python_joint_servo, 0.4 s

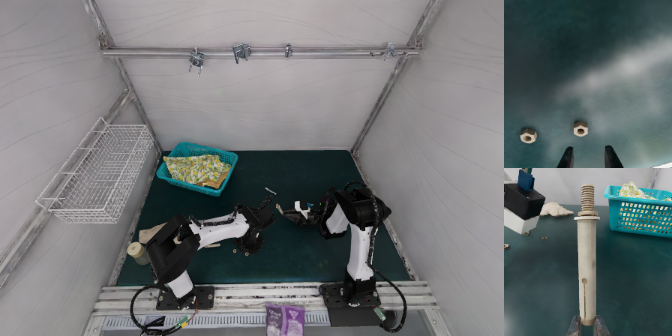R joints 9 123 30 76 -71 -20, 304 -89 58, 16 98 -10, 99 -15 6, 10. L joints -55 96 59 -54 2 -30, 158 70 45, -3 -2 -100, -41 -91 3, 23. Camera -126 68 882, 65 -2 -76, -2 -100 1
right.servo_j([0.154, 2.145, 0.522, 1.330, -1.243, -0.343])
right.gripper.move(0.010)
left.servo_j([-0.957, 1.667, 1.030, -0.935, 0.034, -0.523])
left.gripper.move(0.023)

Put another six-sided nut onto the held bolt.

right.gripper.move(0.000)
left.servo_j([-0.975, 1.635, 0.972, -0.917, -0.004, -0.548])
left.gripper.move(0.024)
